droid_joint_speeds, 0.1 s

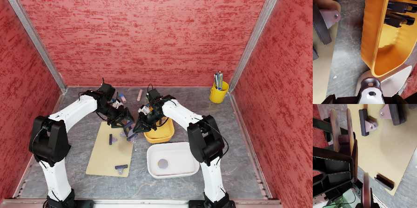R joints 31 119 96 -51 -48 33, 317 34 142, -23 72 -65, -1 -67 -74, 7. L joints -18 112 91 -55 36 -36, 366 80 134, -1 -62 -79, 23 -77 60, 58. Camera -128 -62 888, 63 0 -77, 0 -100 0

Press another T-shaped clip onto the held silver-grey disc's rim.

[0.00, -0.02, -0.01, 0.02, -0.02, 0.01, 1.00, 0.00, 0.02, 0.04, -0.03, -0.02, 0.02, 0.80]
